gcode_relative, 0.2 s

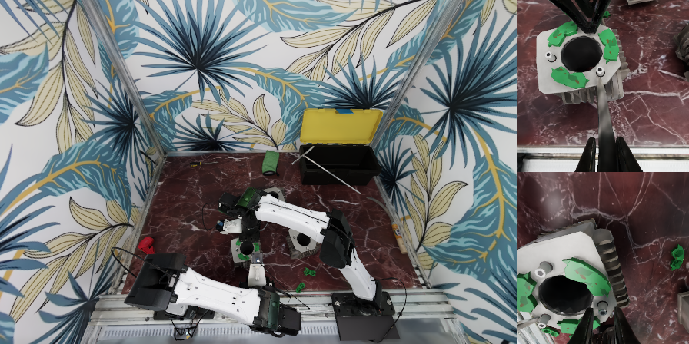R 206 83 115, 0 1 -100, 100 -9 0, 19. L 67 67 118, 66 4 -75, 1 -100 -4, 17. Camera -102 69 880, 62 -2 -78, -2 -100 1

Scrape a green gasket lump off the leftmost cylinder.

T1 G91 G1 X-0.3 Y0.3 Z-1.4 A-0.3 B0.1 C0.0 S20.5
T2 G91 G1 X-0.3 Y-0.6 Z-0.1 A0.0 B0.0 C0.0 S0.0
